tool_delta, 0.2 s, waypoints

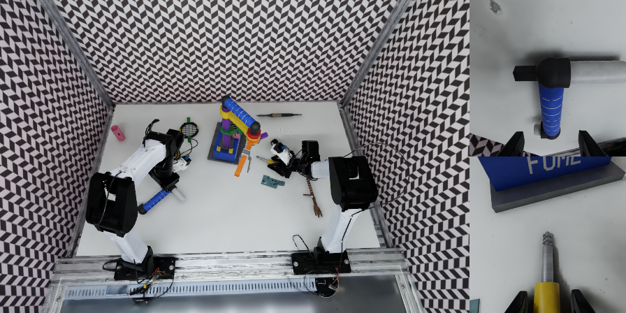R 180 930 498, -73 56 38, 48 3 88, 40. L -251 861 362, -23 96 -14, 71 7 -70, 50. Camera 943, 2 87 49, 100 -2 0

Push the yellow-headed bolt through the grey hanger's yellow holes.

R500500500500500500460 L500500500500500500501
